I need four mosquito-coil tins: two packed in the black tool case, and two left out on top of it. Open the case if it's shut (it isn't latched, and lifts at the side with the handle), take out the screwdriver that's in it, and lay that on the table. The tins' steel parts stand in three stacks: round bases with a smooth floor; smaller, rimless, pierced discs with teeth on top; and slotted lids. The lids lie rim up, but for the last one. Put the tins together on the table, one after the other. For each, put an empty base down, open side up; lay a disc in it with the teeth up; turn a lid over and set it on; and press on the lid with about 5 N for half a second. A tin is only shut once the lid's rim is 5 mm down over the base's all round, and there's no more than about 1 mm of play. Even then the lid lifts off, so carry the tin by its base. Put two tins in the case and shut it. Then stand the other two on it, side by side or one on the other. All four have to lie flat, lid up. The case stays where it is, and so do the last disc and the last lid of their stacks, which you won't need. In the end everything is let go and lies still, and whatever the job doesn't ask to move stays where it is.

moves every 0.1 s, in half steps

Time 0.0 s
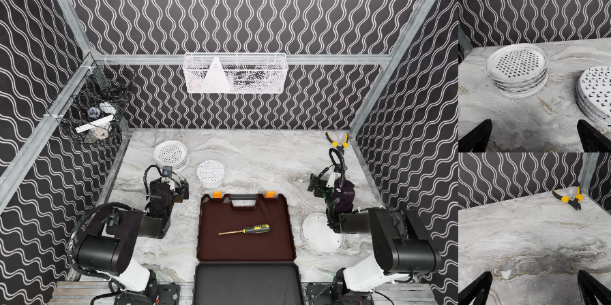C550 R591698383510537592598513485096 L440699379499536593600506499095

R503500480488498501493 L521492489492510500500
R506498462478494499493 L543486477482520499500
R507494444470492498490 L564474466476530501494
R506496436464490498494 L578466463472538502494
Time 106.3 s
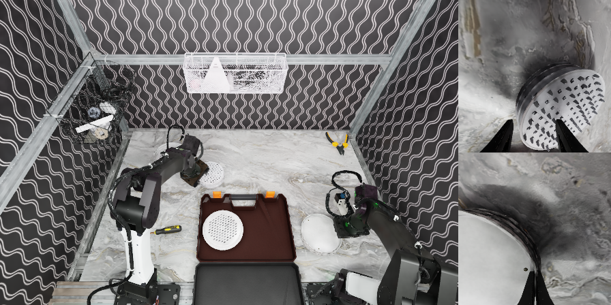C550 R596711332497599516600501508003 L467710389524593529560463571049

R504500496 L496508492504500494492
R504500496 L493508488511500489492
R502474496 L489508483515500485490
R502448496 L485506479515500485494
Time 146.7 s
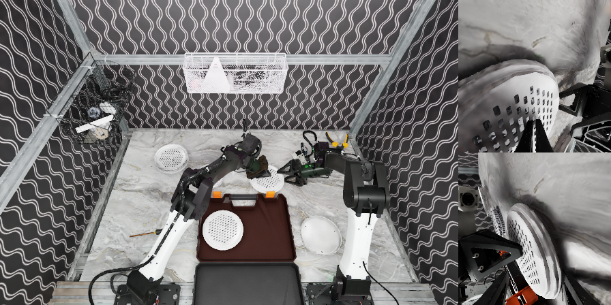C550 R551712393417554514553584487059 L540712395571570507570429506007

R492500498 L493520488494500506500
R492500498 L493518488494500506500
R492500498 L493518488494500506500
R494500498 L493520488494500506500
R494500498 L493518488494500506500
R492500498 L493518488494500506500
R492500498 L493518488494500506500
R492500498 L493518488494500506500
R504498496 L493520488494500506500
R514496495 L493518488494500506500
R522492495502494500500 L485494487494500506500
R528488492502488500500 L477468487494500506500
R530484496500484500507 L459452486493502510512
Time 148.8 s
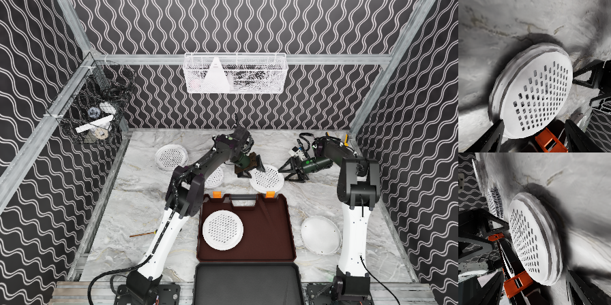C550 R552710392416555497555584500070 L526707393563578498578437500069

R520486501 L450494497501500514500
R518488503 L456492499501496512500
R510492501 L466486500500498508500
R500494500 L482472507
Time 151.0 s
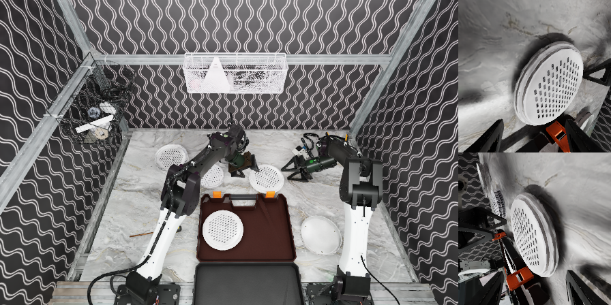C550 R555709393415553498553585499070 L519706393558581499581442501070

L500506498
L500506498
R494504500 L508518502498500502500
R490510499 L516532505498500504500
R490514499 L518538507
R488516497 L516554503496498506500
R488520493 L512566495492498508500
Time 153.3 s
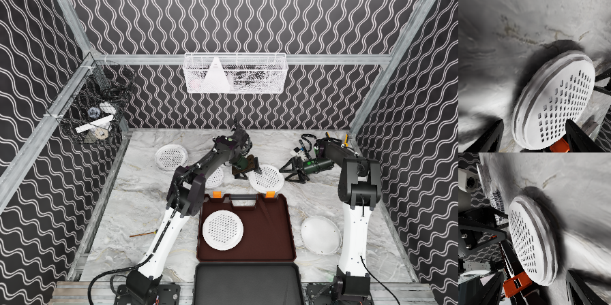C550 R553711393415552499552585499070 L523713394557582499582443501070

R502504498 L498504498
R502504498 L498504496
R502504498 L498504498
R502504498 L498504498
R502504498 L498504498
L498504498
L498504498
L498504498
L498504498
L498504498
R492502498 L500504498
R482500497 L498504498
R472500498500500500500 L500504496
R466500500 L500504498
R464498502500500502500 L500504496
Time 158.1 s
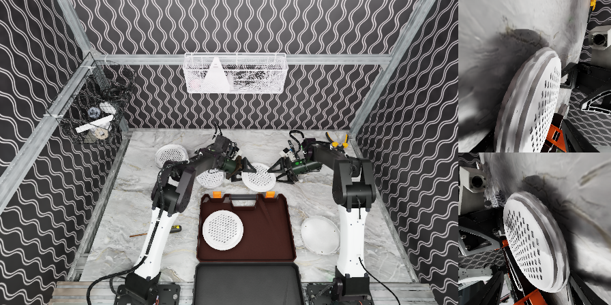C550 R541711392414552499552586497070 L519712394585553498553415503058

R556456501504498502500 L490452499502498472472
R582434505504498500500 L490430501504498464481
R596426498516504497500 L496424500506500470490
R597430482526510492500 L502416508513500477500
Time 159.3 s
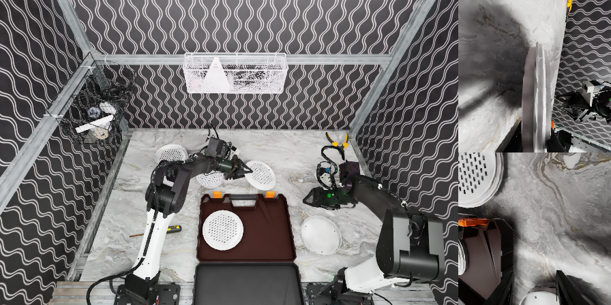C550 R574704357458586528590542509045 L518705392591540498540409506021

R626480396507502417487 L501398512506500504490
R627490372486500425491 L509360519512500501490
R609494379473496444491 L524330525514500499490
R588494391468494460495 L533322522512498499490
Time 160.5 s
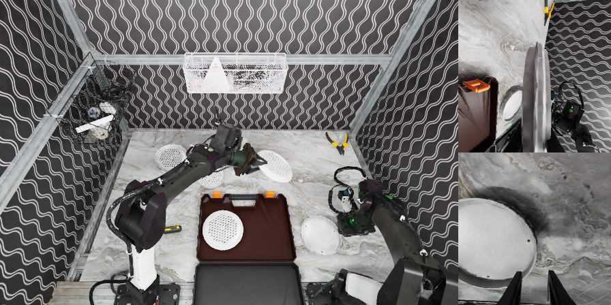C550 R597703330500599513600499509030 L527666371585549518547413518021

R497488514506500504500 L524462402516446493490
R497492510 L524456402517442491490
R498496506 L515466407517440489490
L507482413517440489490
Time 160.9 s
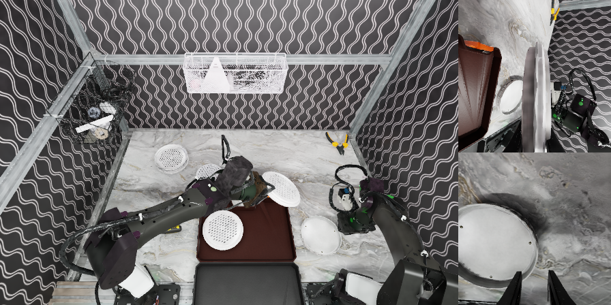C550 R597702332498599515600500509030 L531666347579551535545414524021

L490518430513444489490
L479548445511450489490
L468574466511460489490
L465582480513466487490
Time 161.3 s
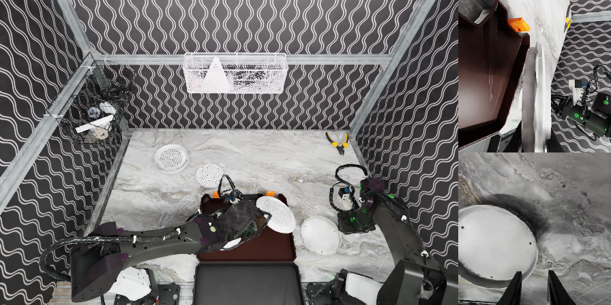C550 R597702332498599515600500509030 L528679332571554546545416530021

L473562492515474483490
L486538495515480479490
L506496504515486477490
L517476513515490479490
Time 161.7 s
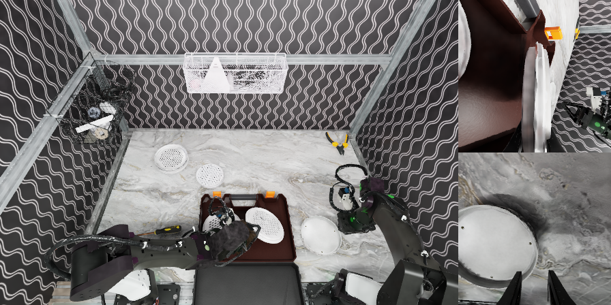C550 R597702332498599515600500509030 L520694327566554552543416532021

L519468517513492483490
L517474515511494487490
L513484511508494492490
L511490509506496494490
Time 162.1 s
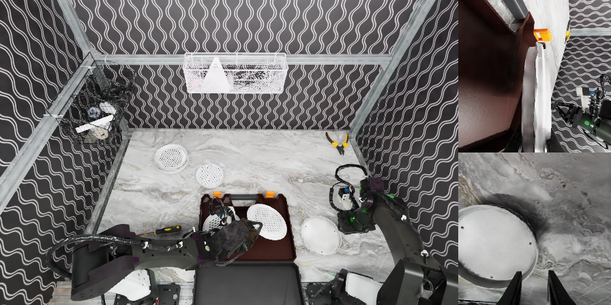C550 R597702332498599515600500509030 L522691329568548556537412530021

L508492508506496496490
L506492506
L504492502
L502496502
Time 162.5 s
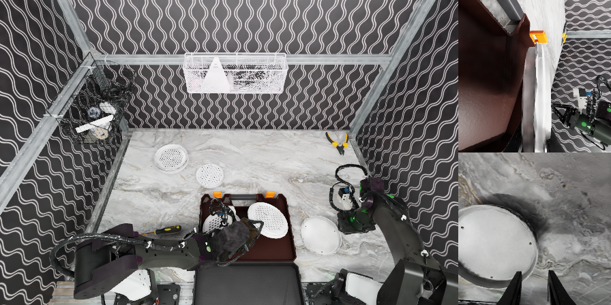C550 R597702332498599515600500509030 L523690330568545558535411529021

hold
hold
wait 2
L502522498
L506546496
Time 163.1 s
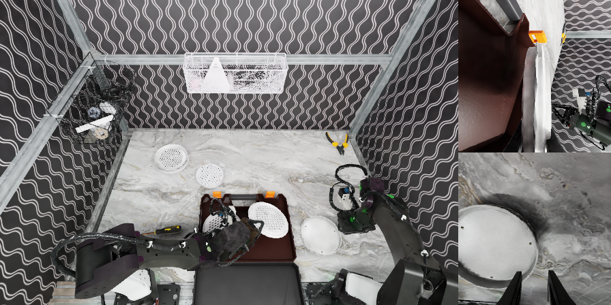C550 R597702332498599515600500509030 L523691330568545558534411529021

L506556496
L504556496
L506532500
L510516505502500494490
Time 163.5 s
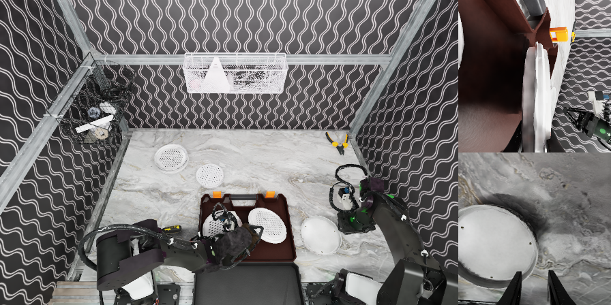C550 R597702332498599515600500509030 L524701329567548557538412530021

L510512505500500496504
L508516506
L506516506492500506514
L504518504485500515512
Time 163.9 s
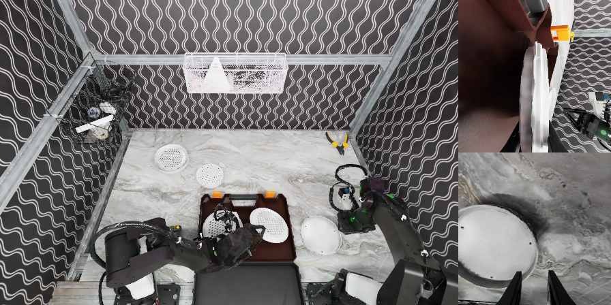C550 R597702332498599515600500509030 L526702330567547557536412529029

L502524500479502523523
L498530496474502528514
L485544491470502534512
L477554487466502538505
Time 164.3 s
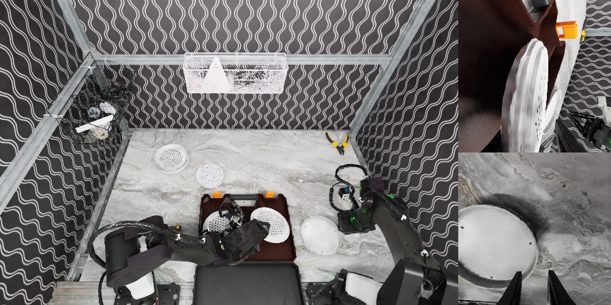C550 R597702332498599515600500509030 L528703331563557553544418536050

L473558484464502540507
L469564482462500542505
L462560474468500536500
L454552467474500530500
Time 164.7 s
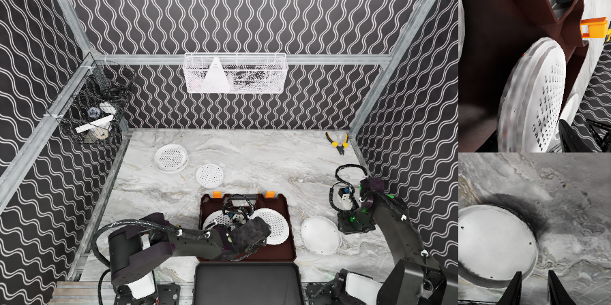C550 R597702332498599515600500509030 L527707330554570546554429544055

L448542463479500521500
L450530463485500515500
L448502461487500511500
L450474463490500509500
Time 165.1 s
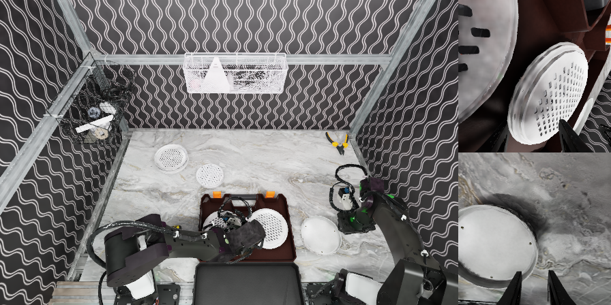C550 R597702332498599515600500509030 L522711328550575544558434548056

L456448463490502507500
L452446463490500509500
L456474471491500513500
L467496478491500513500
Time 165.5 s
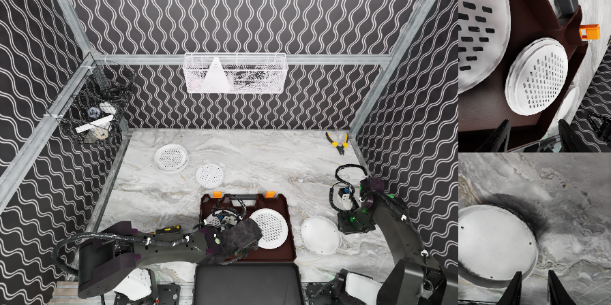C550 R597702332498599515600500509030 L518700324552573543556432547056

L473510484491500513500
L477512487493500510500
L481508489492500508500
L483506489492500508500
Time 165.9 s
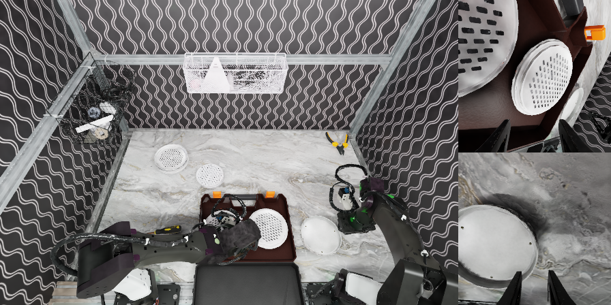C550 R597702332498599515600500509030 L517701323550576542558435548056

L485504491494500506500
L492500492
L498498494
hold
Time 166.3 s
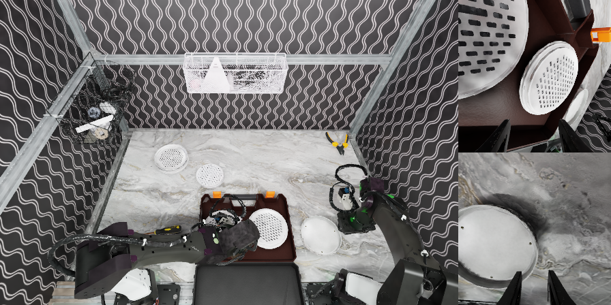C550 R597702332498599515600500509030 L515701322548578541559437550056

hold
hold
hold
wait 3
L501476480
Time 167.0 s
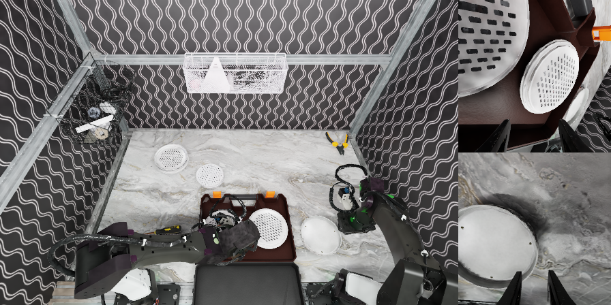C550 R597702332498599515600500509030 L515701322548578540560437550056

L502452460504502502500
L499452412519520511505
L489468382533532522505
L476500361546542535506
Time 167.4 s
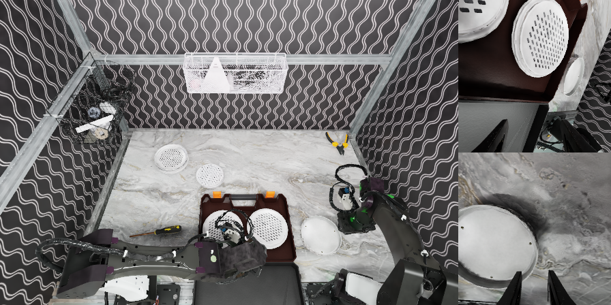C550 R597702332498599515600500509030 L519692307555575538565434538060

L468518364555542543500
L466518372561542544505
L473512377567542544500
L477508381569542544505
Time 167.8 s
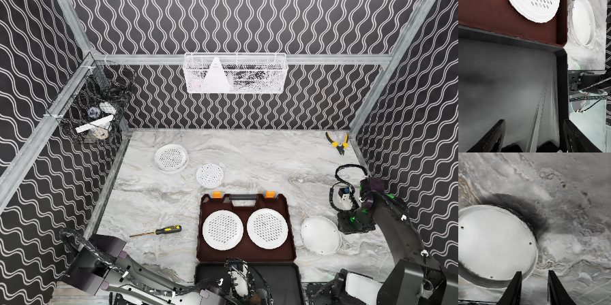C550 R597702332498599515600500509030 L518693274554575538582444494067

L475508383571542542500
L473510389575544544500
L474510395579546547500
L475512423583552551500
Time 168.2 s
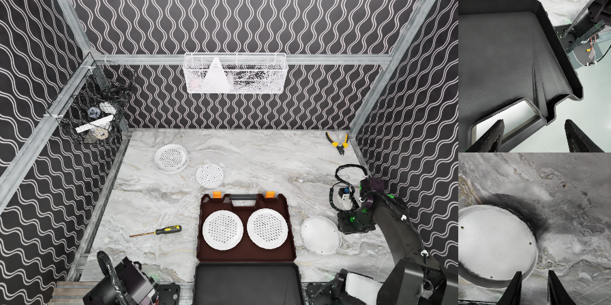C550 R597702332498599515600500509030 L518694246553573543583465457069

L477512451587556555500
L477514485592562561505
L482516499594566565505
L485518513594568569500
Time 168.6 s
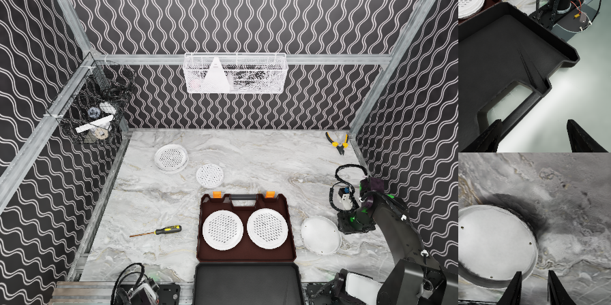C550 R597702332498599515600500509030 L517696237550571550572497431073

L487518517592570571500
L487518519592570573500
L491518519591572575500
L493518518586568573500
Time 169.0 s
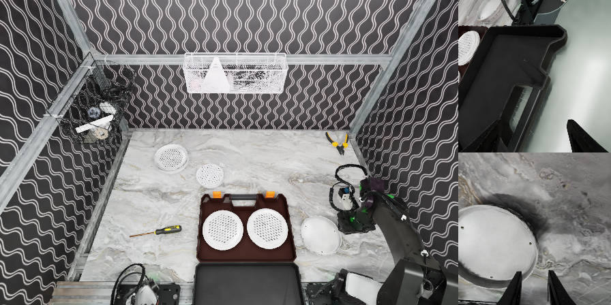C550 R597702332498599515600500509030 L516699235547567558535546419073

L493516518582564571500
L493510520565546552500
L493506522548530533500
L493502524535518520500
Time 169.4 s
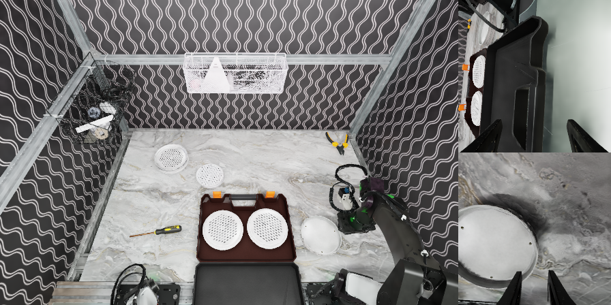C550 R597702332498599515600500509030 L515700234545564562507567426073

L497502522527510512500
L497504522525508509500
L497504520522506507500
L497506518518504505500
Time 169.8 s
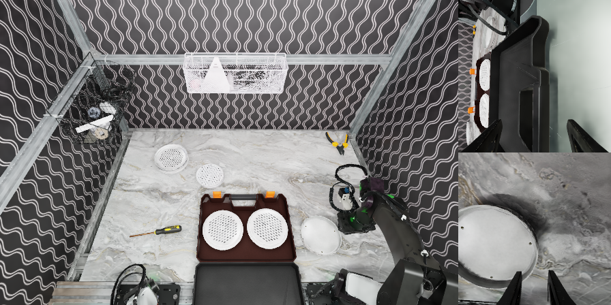C550 R597702332498599515600500509030 L515700236546561565502572431073

L497506514512502503500
L496502508506500502500
L496502506
L496504504
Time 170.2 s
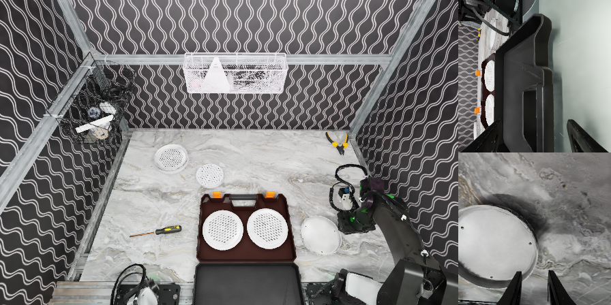C550 R597702332498599515600500509030 L515700237546559567500575434073

L498504502
L498504502
L498504502
L498504502
hold
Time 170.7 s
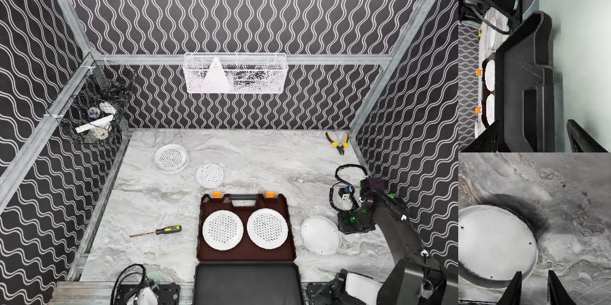C550 R597702332498599515600500509030 L515700237545559567500575434073

hold
hold
L501518512
L500538528
L500550538
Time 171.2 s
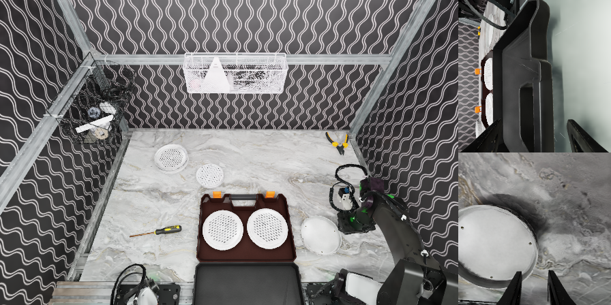C550 R597702332498599515600500509030 L513703239545558568499576436073

L508546540
L518532537492502492500
L522520533489504491500
L516528535488502495500
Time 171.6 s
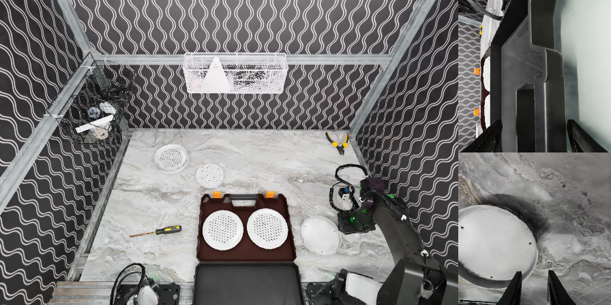C550 R597702332498599515600500509030 L513709248546555570499579438073

L512536537486500499500
L507522524484500501500
L503506510482498505500
L500488504479496509500
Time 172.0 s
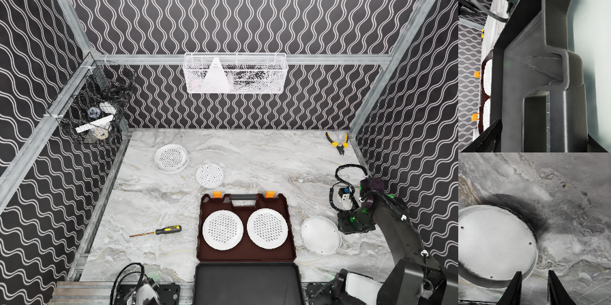C550 R597702332498599515600500509030 L514709252550554568501578438073

L498468504476496507500
L498446506474496506493
L498426508476498503493
L499408514478500501492
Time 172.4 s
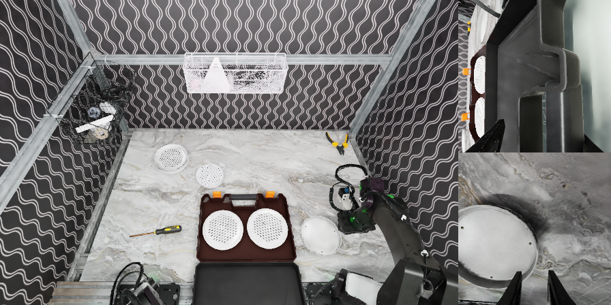C550 R597702332498599515600500509030 L514707252546563563500571429068

L499400520480500501500
L500392530480502499494
L500386538480502499495
L501382548480502499493
